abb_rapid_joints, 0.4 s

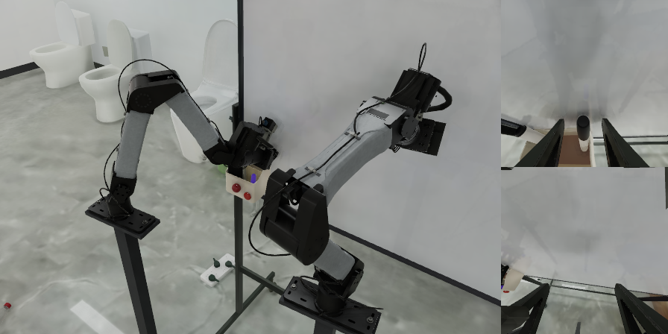R joints -18 50 66 -47 -14 -11, 272 -357 1267, 86 -3 -51, -1 -100 3, 92. L joints -47 110 49 34 -39 -9, 397 46 1037, 93 -7 -35, -13 -98 -14, 53. Camera -575 -426 1695, 73 40 -56, 49 -87 1
T_ROB_R: MoveAbsJ [-18.2,50.4,65.8,-47.3,-14.2,-11.1], vmax, fine, tool0;
T_ROB_R: g_MoveTo 92.2;
T_ROB_L: MoveAbsJ [-46.6,109.5,49.1,33.7,-38.8,-9.3], vmax, fine, tool0;
T_ROB_L: g_MoveTo 52.8;

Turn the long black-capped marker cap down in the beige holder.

T_ROB_L: MoveAbsJ [-46.6,109.5,49.1,33.6,-38.8,-9.3], vmax, fine, tool0;
T_ROB_L: g_MoveTo 10.1;
